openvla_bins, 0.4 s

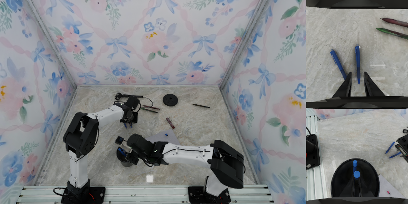R -136 247 780, -67 19 72, 37 -75 55, 9. L -143 112 996, -1 27 96, 100 4 0, 28. Camera 888, 1 -63 -78

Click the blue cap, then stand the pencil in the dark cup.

126 129 131 125 133 124 0 128 128 128 128 128 128 77
